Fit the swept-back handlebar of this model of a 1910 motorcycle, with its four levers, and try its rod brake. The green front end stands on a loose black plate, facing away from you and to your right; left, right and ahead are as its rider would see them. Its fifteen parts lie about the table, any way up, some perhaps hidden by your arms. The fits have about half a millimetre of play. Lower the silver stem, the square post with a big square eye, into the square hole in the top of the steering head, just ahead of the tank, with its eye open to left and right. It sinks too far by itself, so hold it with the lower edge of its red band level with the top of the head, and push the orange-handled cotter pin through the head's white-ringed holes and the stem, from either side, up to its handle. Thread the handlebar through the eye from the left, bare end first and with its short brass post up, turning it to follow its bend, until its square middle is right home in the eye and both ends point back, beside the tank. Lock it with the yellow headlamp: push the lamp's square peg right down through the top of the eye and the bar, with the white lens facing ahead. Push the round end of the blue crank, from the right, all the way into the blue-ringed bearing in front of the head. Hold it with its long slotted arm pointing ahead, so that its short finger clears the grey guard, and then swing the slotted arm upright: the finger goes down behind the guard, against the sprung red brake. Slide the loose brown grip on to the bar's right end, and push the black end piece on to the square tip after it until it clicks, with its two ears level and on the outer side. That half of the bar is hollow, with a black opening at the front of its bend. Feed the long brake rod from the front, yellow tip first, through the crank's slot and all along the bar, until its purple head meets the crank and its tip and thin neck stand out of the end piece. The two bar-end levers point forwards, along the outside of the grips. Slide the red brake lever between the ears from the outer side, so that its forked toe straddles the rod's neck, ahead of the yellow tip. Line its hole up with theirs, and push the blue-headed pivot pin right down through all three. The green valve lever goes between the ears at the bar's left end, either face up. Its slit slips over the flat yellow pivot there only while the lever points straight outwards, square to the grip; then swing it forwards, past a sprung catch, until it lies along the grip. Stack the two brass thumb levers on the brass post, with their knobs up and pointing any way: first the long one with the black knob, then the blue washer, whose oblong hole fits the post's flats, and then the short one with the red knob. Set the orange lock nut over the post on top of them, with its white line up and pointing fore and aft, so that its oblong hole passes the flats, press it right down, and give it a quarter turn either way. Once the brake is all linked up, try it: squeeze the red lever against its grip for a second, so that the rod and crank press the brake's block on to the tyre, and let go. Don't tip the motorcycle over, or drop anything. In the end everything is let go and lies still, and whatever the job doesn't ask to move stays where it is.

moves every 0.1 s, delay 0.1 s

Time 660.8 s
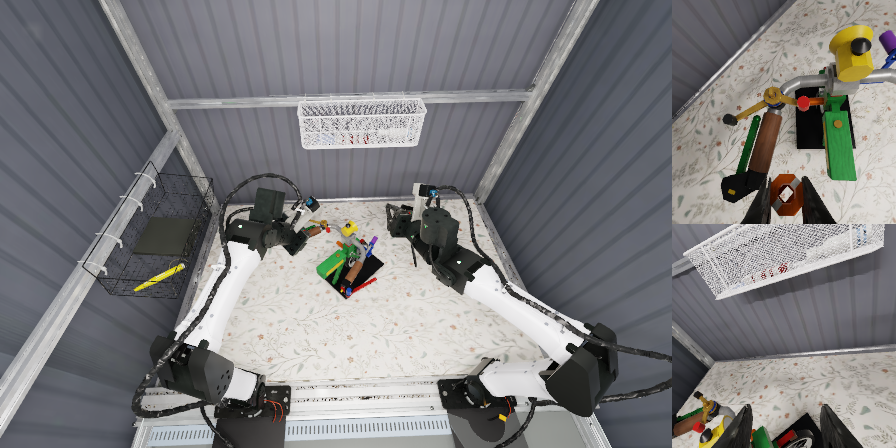C551 R538641380469519593591534523048 L478658369540570559572516432022

L503453539516469485490
L503456537516469485490
L505464534515470484490
L506469533515470484490
